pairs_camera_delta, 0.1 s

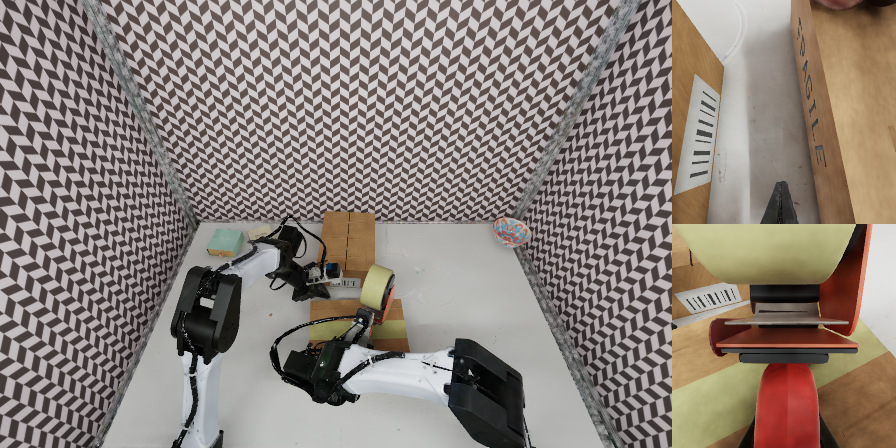R 61 274 765, 35 -14 93, 91 29 -30, 27. L -29 198 910, 67 56 49, -10 72 -69, 0. Camera 856, -1 -70 -72

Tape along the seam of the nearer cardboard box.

R: position x=+3 y=+6 z=+4 rotation rx=-0.6 ry=+0.8 rz=-0.7 grip=+33 | L: position x=+0 y=+0 z=+0 grip=+1
